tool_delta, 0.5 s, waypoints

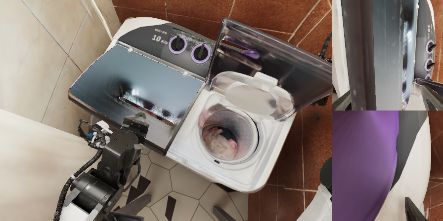R 347 588 254, -53 81 26, 51 6 86, 47. L -125 570 133, 11 66 74, 33 -73 60, 88. Camera 1102, -7 95 31, 100 7 0

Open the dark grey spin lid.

R524486478501510499499 L491459538501501500506
